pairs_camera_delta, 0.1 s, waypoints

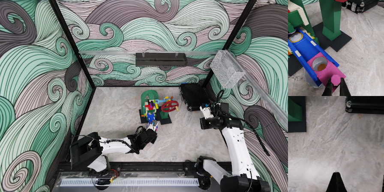R 376 173 766, -7 22 97, 99 -11 9, 0. L 71 239 825, 49 -18 85, 82 44 -38, 13. Camera 887, 0 -64 -76

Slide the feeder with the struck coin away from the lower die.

R: position x=+0 y=+0 z=+1 rotation rx=+0.1 ry=+0.0 rz=+0.3 grip=+1 | L: position x=+0 y=-2 z=+1 rotation rx=+0.3 ry=-0.6 rz=-0.3 grip=+21
